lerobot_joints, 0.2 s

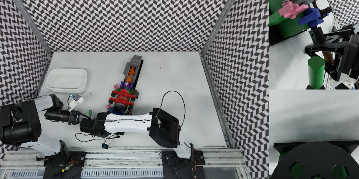R joints 78 118 92 -65 31 -86, 167 56 75, 50 -12 -86, 27 96 1, 94. L joints 13 92 40 -73 66 65, 176 188 107, -2 -95 -31, -45 -27 85, 5. Camera -119 -39 880, 52 -1 -85, -1 -100 1
{"right_j1.pos": 77.7, "right_j2.pos": 118.4, "right_j3.pos": 92.3, "right_j4.pos": -64.6, "right_j5.pos": 31.4, "right_j6.pos": -86.3, "right_grip.pos": 89, "left_j1.pos": 13.2, "left_j2.pos": 92.2, "left_j3.pos": 39.9, "left_j4.pos": -73.4, "left_j5.pos": 66.5, "left_j6.pos": 64.9, "left_grip.pos": 5}

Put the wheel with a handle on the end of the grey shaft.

{"right_j1.pos": 77.4, "right_j2.pos": 118.3, "right_j3.pos": 92.1, "right_j4.pos": -64.2, "right_j5.pos": 31.2, "right_j6.pos": -86.7, "right_grip.pos": 50, "left_j1.pos": 13.2, "left_j2.pos": 92.2, "left_j3.pos": 39.9, "left_j4.pos": -73.4, "left_j5.pos": 66.5, "left_j6.pos": 64.9, "left_grip.pos": 0}
